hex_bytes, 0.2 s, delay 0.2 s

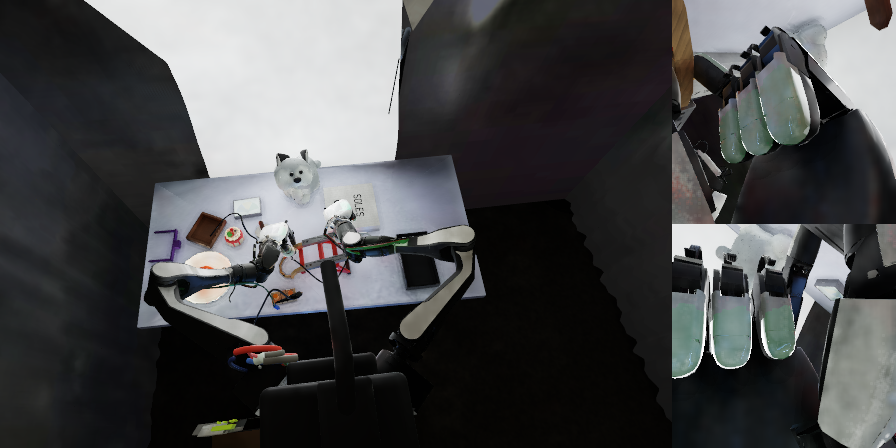R -5 1162 598, -33 94 -7, 22 0 -98, 20, tips 30 88 67, 35 44 75, 15 70 -3, 30 67 -19, 44 66 -31. L -161 1215 572, 49 87 5, -19 5 98, 11, tips 9 -91 84, 7 -54 87, 16 -80 19, 36 -79 13, 54 -79 7. Camera 1281, -1 88 48, 100 1 0

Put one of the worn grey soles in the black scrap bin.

800800800800800800FFF8008008008008008008008008008008008008008008008078047FC800800800FFF800800800800800800800800800800800800800800800
